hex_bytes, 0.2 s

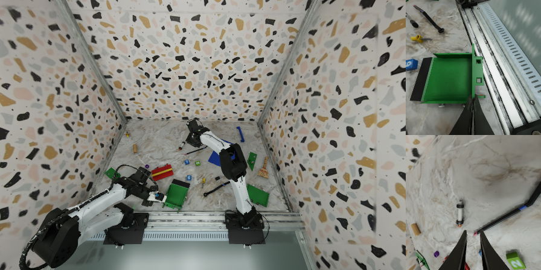R -51 786 589, -28 87 40, 88 40 -26, 22. L -188 821 216, 70 70 -16, -28 6 -96, 4. Camera 872, 3 76 64, 100 -4 0

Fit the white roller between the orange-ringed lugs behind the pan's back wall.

79B7C18768137E983BC3F800800800800800800FFF
